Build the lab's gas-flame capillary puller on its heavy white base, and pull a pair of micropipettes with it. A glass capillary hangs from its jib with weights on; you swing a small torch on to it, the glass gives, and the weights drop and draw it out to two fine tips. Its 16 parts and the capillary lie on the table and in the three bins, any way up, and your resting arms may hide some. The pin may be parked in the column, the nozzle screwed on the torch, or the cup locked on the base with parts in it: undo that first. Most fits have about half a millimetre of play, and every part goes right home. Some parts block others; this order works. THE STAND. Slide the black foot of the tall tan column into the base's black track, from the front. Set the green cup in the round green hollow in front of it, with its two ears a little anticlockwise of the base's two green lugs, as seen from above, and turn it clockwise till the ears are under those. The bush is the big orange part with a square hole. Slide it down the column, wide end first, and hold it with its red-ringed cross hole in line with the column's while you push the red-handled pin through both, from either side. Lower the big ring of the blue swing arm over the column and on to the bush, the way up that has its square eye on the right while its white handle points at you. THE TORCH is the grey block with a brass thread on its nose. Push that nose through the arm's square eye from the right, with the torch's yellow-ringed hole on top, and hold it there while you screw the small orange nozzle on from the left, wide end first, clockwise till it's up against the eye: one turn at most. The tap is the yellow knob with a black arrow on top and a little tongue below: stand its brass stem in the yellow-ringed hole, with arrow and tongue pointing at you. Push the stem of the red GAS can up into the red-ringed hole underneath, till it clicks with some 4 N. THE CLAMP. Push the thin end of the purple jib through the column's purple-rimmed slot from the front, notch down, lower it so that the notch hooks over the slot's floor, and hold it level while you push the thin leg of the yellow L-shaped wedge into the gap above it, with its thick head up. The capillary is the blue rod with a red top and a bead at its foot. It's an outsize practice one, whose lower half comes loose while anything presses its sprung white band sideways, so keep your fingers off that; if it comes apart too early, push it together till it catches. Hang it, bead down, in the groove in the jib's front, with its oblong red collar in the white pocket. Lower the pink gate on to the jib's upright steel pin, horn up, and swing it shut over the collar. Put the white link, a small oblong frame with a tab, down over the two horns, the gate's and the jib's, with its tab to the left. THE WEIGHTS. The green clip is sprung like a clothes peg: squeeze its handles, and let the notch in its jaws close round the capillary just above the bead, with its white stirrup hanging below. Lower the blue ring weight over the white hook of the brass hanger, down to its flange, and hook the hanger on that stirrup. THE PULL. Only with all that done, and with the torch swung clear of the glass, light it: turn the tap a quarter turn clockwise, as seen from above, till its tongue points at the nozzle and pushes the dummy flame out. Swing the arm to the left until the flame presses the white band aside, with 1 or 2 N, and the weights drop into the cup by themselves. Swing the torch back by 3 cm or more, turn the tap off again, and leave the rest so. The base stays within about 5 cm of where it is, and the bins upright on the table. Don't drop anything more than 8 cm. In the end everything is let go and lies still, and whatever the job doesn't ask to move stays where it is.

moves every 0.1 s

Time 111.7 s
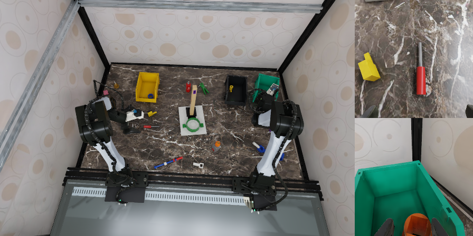C562 R626729406553522582584500446041 L445736359570571503503502400093

R507523504494501501500
R506522501494501501500
R504522499493500501500
R504523498493500501500
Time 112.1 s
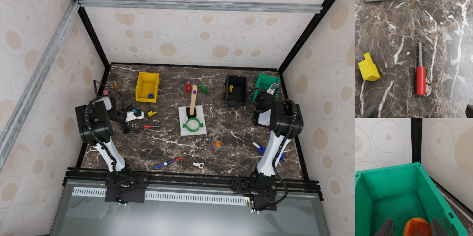C562 R627729408553522582584501446041 L445736359570571503503502400093

R504523498493500501500
R504522498493500501500
R503522497493500501500
R501518497494500501500
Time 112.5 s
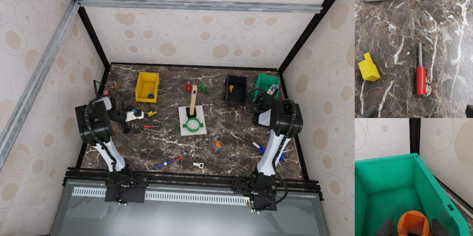C562 R628733407553525581584499445041 L445736359570571503503502400093

R500506499
R500506499
R500506499
R500506499
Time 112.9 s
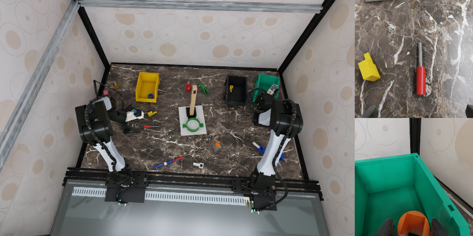C562 R628733407553526581584499445041 L445736359570571503503502400093

R500506498
R500506498
R499505498
R499505498
R499505498
R499505498
R499505498
R499505498
R499505498
R499505498
R499505498
R499505499
R499505498
R499505499
R499504499499500500460
R499504499499500500460
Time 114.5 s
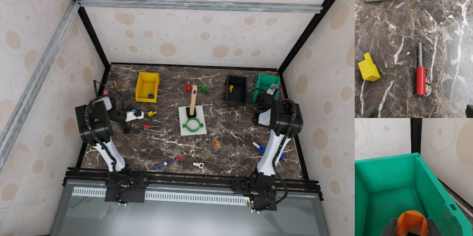C562 R627733408552526581584499446031 L445736359570571503503502400094

R500504498499500500470
R500504498499500500470
R500504498499500500470
R500504498
R500504498
R500504498
R500504498
R500504498
R500504498
R500504498
R500504498
R497493494498500501490 L503504502503500501460
R493481490497500501490 L506507505505500502460
